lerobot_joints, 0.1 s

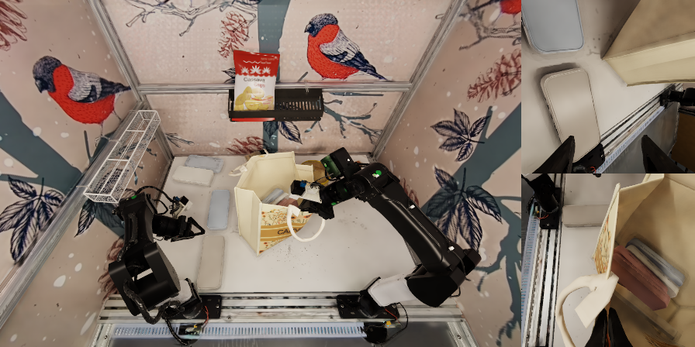R joints 33 83 97 -77 -30 -48, 217 -64 299, 3 64 -77, 100 -3 2, 4. L joints 30 80 63 -89 41 40, 202 293 168, 12 -67 -73, -11 -74 66, 60. Camera -124 58 887, 64 1 -77, 0 -100 -1
{"right_j1.pos": 33.4, "right_j2.pos": 83.5, "right_j3.pos": 97.2, "right_j4.pos": -76.7, "right_j5.pos": -30.4, "right_j6.pos": -48.0, "right_grip.pos": 4, "left_j1.pos": 29.7, "left_j2.pos": 80.4, "left_j3.pos": 62.9, "left_j4.pos": -88.9, "left_j5.pos": 40.7, "left_j6.pos": 39.9, "left_grip.pos": 65}

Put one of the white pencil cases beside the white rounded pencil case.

{"right_j1.pos": 34.0, "right_j2.pos": 83.9, "right_j3.pos": 97.8, "right_j4.pos": -75.9, "right_j5.pos": -30.3, "right_j6.pos": -47.5, "right_grip.pos": 0, "left_j1.pos": 24.2, "left_j2.pos": 76.9, "left_j3.pos": 70.5, "left_j4.pos": -91.3, "left_j5.pos": 42.6, "left_j6.pos": 31.1, "left_grip.pos": 62}
